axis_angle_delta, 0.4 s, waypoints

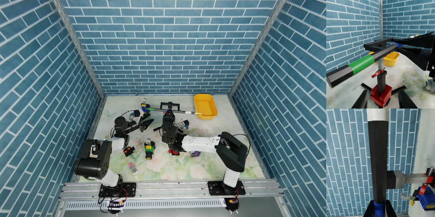R 368 8 244, 99 -12 -2, -2 1 -100, 15. L 353 126 206, 49 -87 2, -87 -49 0, 43. Camera -127 61 877, 64 -2 -77, -2 -100 1

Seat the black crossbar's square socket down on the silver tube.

right position: -0.8 -0.1 0.5; rotation: -0.24 0.73 -0.64 0.3; gripper: 2.7
left position: 0.0 0.0 0.0; rotation: 0.68 -0.73 -0.03 0.1; gripper: 4.3
